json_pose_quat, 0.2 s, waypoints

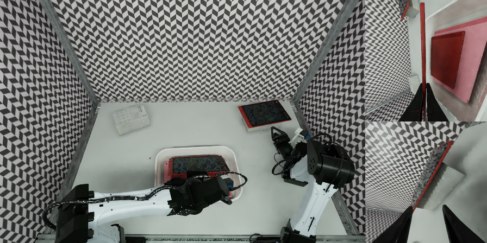R 464 -367 79, 98 18 -9, 0 -47 -88, 54. L 213 3 184, 78 -14 -60, -61 -2 -79, 5. Camera -111 49 882, 63 2 -78, 1 -100 -2
{"right": {"position": [0.464, -0.367, 0.079], "rotation": [0.401, -0.665, 0.324, -0.541], "gripper": 0.054}, "left": {"position": [0.213, 0.003, 0.184], "rotation": [0.261, -0.618, 0.648, -0.360], "gripper": 0.005}}

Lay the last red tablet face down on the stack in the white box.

{"right": {"position": [0.464, -0.367, 0.087], "rotation": [0.396, -0.659, 0.318, -0.555]}, "left": {"position": [0.214, 0.005, 0.186], "rotation": [0.261, -0.618, 0.646, -0.365], "gripper": 0.000}}
